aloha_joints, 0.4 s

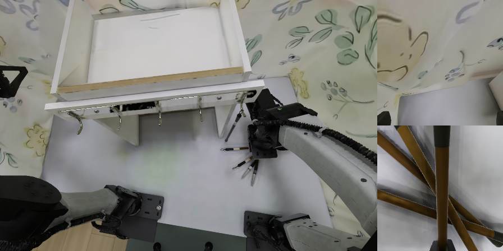R joints 22 91 53 -54 4 102, 234 -151 33, 0 -8 -100, -98 -18 2, 6. L joints 64 91 96 -61 48 48, 276 504 307, 83 1 -55, 1 -100 0, 94. Camera 89 12 614, 31 12 -94, 15 -99 -7
[1.113, 1.585, 1.677, -1.060, 0.839, 0.830, 1.00, 0.376, 1.585, 0.927, -0.944, 0.077, 1.773, 0.07]

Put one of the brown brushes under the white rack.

[1.113, 1.585, 1.677, -1.060, 0.839, 0.830, 1.00, 0.417, 1.468, 0.978, -1.112, 0.071, 1.817, 0.00]
